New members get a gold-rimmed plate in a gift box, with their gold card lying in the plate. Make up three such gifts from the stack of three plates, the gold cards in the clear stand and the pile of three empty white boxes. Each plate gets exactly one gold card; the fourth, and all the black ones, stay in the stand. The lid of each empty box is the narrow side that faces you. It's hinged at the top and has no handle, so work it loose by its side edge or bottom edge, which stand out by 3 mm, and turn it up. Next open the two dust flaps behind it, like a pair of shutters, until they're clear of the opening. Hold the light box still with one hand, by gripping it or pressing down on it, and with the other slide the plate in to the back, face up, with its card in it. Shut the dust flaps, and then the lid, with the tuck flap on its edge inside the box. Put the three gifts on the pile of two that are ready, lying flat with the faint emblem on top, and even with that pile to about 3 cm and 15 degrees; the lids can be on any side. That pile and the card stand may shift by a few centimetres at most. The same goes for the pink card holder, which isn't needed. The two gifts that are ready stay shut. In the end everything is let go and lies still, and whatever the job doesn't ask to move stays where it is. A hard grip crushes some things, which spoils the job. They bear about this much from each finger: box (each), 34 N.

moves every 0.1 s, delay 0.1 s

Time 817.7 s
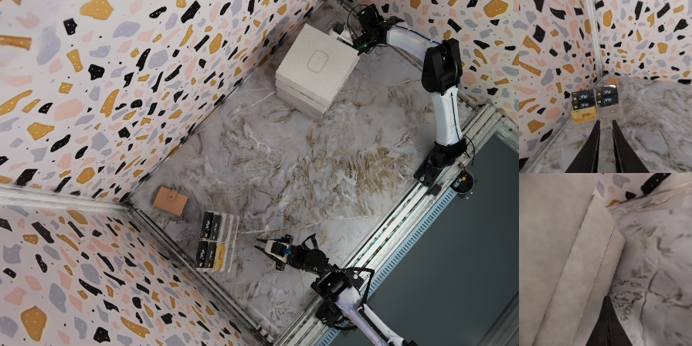C581 R569785404420552471512562578000 L498743238407522529531507595016

R501497501 L496510494499497500500
R500497501 L496510494
R500497501 L496509494
R500497501 L498508497
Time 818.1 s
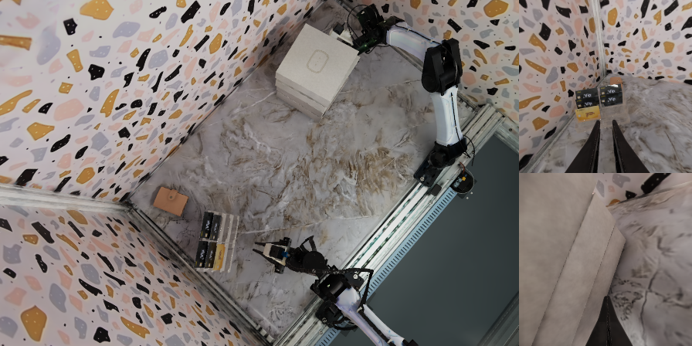C581 R569785404420552471512562578000 L497744235406523525528508596016

R500497501 L499506501
R500497501 L500506503
R500497501 L500507503
R500498501 L500507503
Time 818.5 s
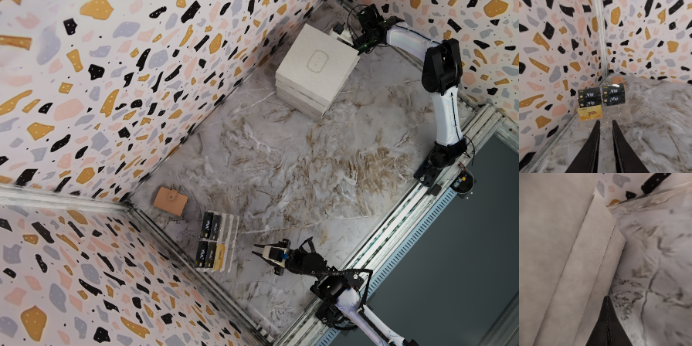C581 R569784404420552471512561578000 L497744234406523525527508596016

L499505504
L498501504
L499499504
L500499502
